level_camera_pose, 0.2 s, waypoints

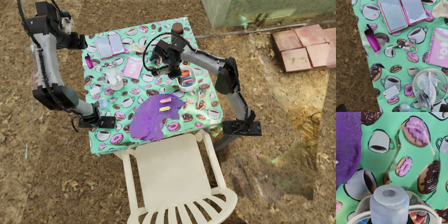R 23 884 554, -6 100 6, -22 -7 97, 27. L -427 696 601, 2 89 45, 100 -2 -2, 93. Camera 997, 0 93 36, 100 0 0
R506721389494600506478493597027 L393674400502589545600498498093

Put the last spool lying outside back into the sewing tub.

R516719393494599513478486597016
